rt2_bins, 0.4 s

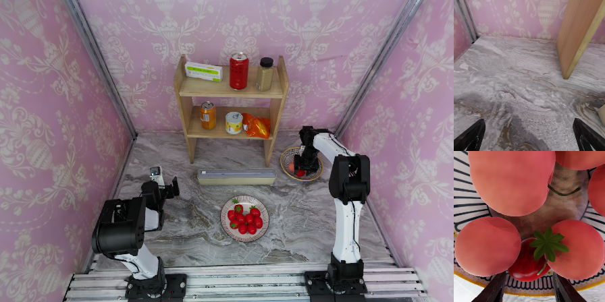R 441 -290 45, -2 1 -100, -18 -98 0, 51. L 385 333 81, 93 3 -36, 5 -100 5, 94. Camera -135 73 885, 65 -1 -76, -2 -100 0

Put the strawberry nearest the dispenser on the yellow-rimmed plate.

0 126 130 154 128 127 127 115 128 128 128 128 128 128 0
